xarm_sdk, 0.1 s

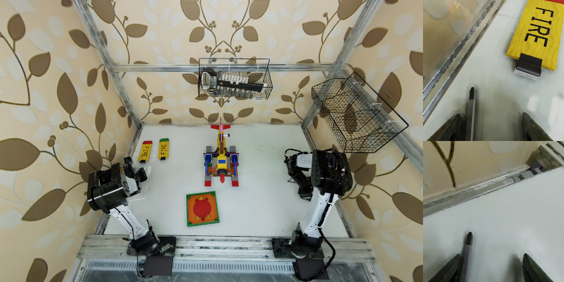R 227 -464 16, -37 -68 -63, -89 45 4, 61. L 352 481 13, 68 33 -65, 43 -90 0, 62. Camera -124 31 871, 64 3 -77, 2 -100 -2
right.set_servo_cartesian([226.8, -464.1, 15.6, 176.0, -50.5, -113.6])
right.set_gripper_position(549)
left.set_servo_cartesian([352.2, 481.3, 13.2, -179.6, -49.2, 25.1])
left.set_gripper_position(555)

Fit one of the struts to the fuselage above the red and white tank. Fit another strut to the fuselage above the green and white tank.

right.set_servo_cartesian([231.7, -462.1, 14.5, 179.3, -50.0, -116.1])
right.set_gripper_position(554)
left.set_servo_cartesian([352.1, 481.3, 13.2, -179.6, -49.2, 25.1])
